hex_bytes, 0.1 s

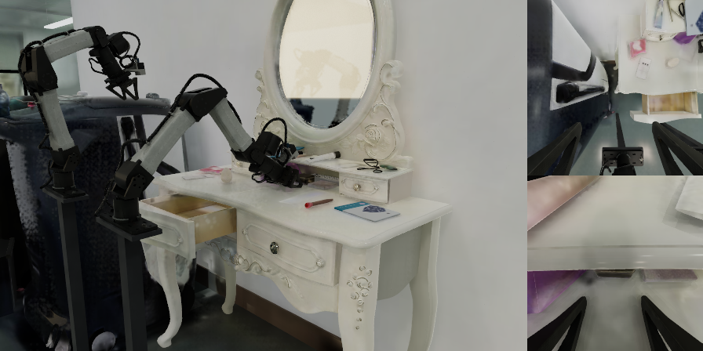R 100 334 1445, 62 53 58, 68 0 -73, 71. L -500 36 1586, 37 87 34, 70 -2 -72, 91. Camera 346, 0 21 98, 100 0 0

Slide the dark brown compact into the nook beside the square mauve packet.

7D481E7247FF83E7FD3A9800800800800800800061
